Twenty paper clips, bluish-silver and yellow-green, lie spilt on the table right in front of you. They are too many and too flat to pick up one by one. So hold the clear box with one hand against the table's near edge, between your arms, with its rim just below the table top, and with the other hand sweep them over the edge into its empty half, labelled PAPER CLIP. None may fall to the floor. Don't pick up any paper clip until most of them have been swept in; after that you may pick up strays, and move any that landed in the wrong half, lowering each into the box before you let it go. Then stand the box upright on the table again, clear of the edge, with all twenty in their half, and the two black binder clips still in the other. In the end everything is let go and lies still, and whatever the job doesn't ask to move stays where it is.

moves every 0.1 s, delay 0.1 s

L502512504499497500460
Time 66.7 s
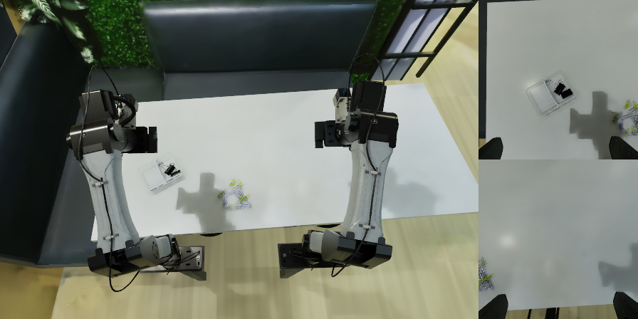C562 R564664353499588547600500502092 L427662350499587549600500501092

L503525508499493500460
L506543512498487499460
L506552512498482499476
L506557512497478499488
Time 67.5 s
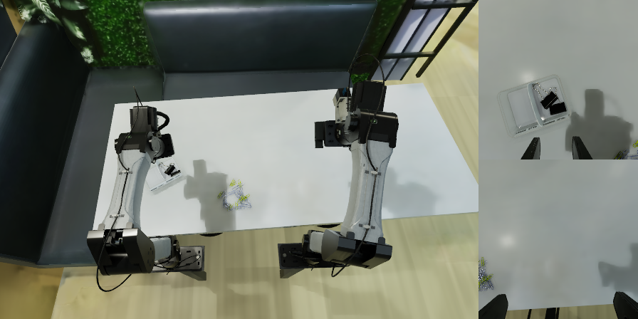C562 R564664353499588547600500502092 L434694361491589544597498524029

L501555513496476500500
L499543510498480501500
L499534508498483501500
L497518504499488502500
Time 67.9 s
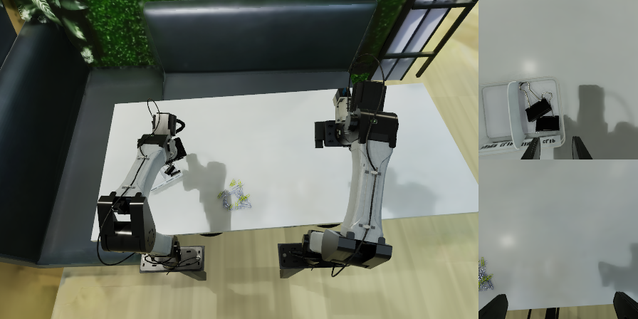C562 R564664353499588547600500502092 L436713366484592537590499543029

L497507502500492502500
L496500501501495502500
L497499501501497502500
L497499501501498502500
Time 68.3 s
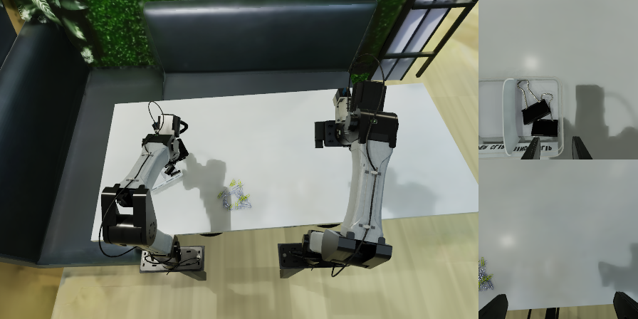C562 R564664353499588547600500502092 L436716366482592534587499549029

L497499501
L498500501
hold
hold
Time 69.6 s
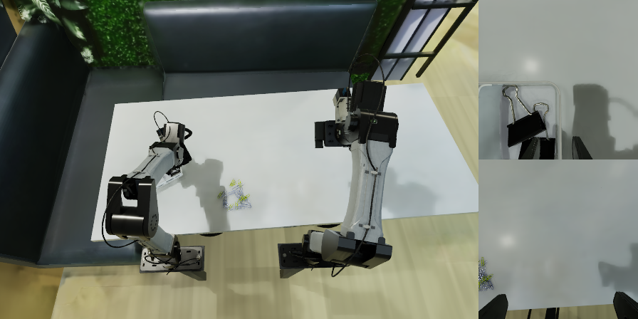C562 R564664353499588547600500502092 L436728367480591536587500550029

L500508499
L500503500
hold
hold
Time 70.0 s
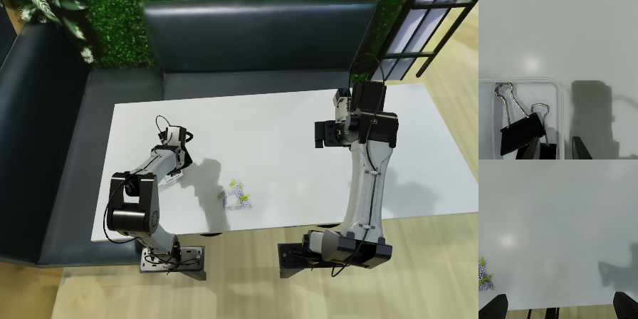C562 R564664353499588547600500502092 L436731367480591535587500550029

hold
L500500500500501500472
L500500500500501500472
L500500500500501500493
hold
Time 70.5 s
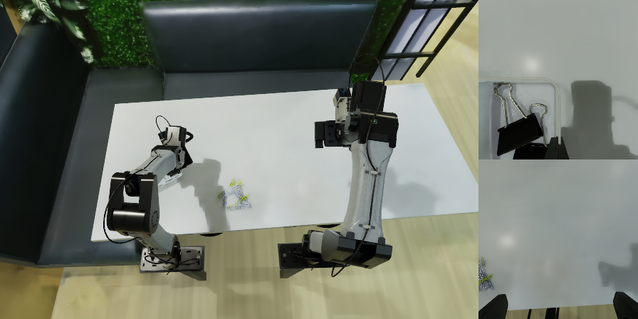C562 R564664353499588547600500502092 L436731367480591535587500550002

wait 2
L500491500
L500482500
L500470501
L501458505
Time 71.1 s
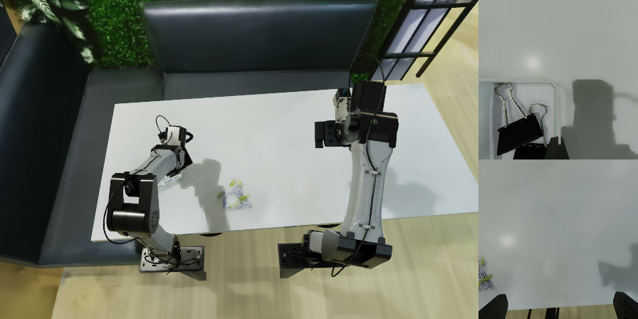C562 R564664353499588547600500502092 L436731365479593532587503550002

L501461513506500499500
L502465519510500499500
L501474516509500499500
L501478512507500499500
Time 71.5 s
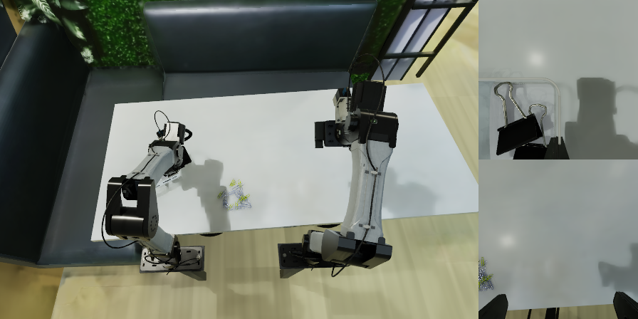C562 R564664353499588547600500502092 L436727364479593529587504550002

L501478512507500499500
L501478513507500499500
L501481511506500499500
L501488507504500499500
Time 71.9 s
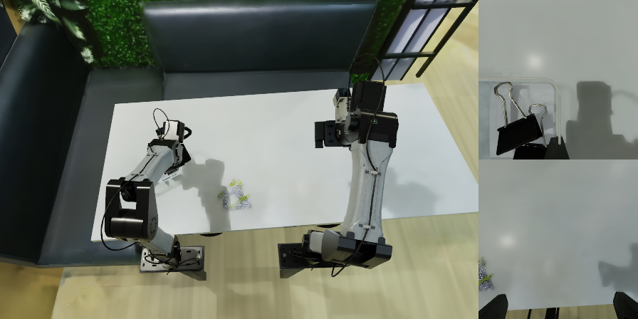C562 R564664353499588547600500502092 L436723366479592533587502550002

L501496502
hold
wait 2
L513499498500505500500
L526499494500510500500
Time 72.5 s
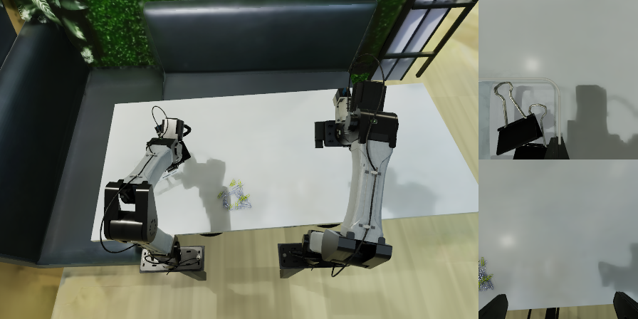C562 R564664353499588547600500502092 L436721367480591535587500549002

L549500488500518500500
L564502482499524500500
L570508472498527501500
L568513463496528502500
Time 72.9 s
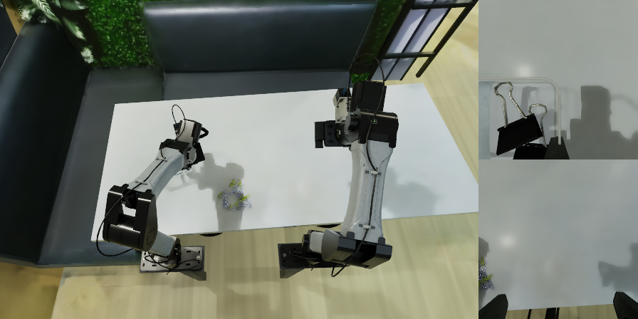C562 R564664353499588547600500502092 L454718366489590542595498530002

R492507502502494502460 L563514456496528502500
R484514504503487505460 L560513452496528503500
R469523505505477509460 L555513446496528503500
R457526505509468512460 L551514443497529503500
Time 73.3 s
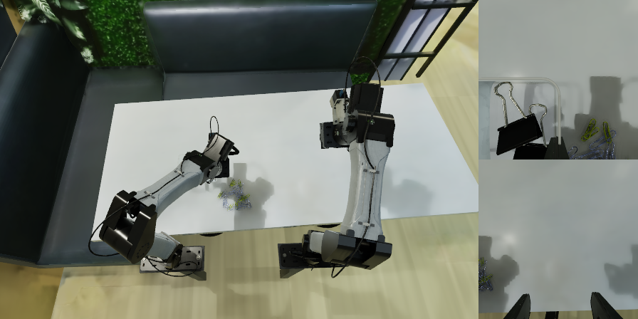C562 R562669355495588547600502507048 L479717353504590543600498496002

R450528504510463514460 L544514438497529503500
R445528503511459515478 L540514436497529504500
R443527504511458516500 L534513432498530504500
R442526503512457517500 L528514429498530504500
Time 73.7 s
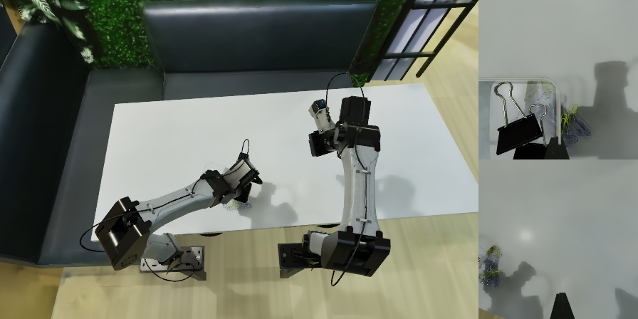C562 R550681359469582548591512539000 L498717334519590540592498462002

R443527504511457517500 L520514426498531505500
R443530503510457517500 L516514425499531505500
R444530503511458518500 L507515424499531505500
R445528502512458518500 L500515425500531505500
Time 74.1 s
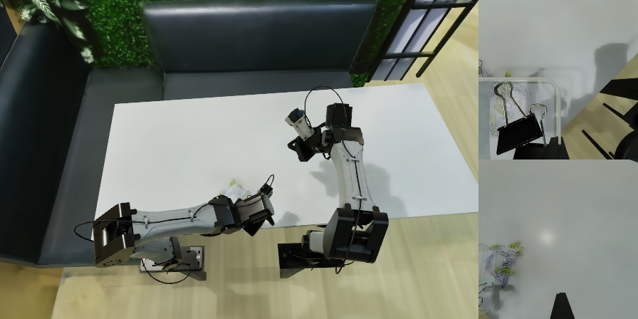C562 R535693362440572535566518573000 L509717309532590530572498431002

R447527502512459519500 L492515427500531505500
R448526502513459519500 L489515428500531505500
R448526501514460520500 L480515431501531505500
R447523504517460520500 L474515434501531505500
